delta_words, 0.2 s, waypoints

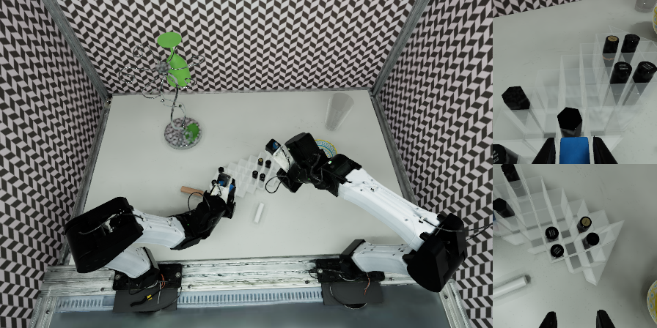R 112 762 418, -33 82 47, 65 -16 74, 30. L -53 853 404, 36 39 84, 92 1 -40, 29. Camera 933, 0 86 50, 100 0 0

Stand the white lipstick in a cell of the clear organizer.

R left 12 down 8 near 19 tipaway 7 ccw 19 tipright 14 close 1 L right 1 up 10 away 1 tipaway 1 tipright 1 close 1
